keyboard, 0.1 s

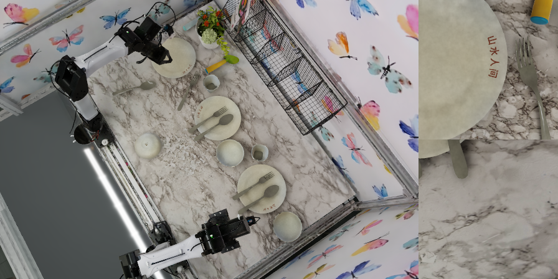R 64 1255 -27, 23 97 9, 34 0 -94, 89. L -179 1288 657, 46 88 12, 70 -27 -66, 34. Camera 1445, 0 97 23, 100 0 0

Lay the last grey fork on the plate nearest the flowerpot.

L> d9 f2 s11 k1 q1 j2 x2
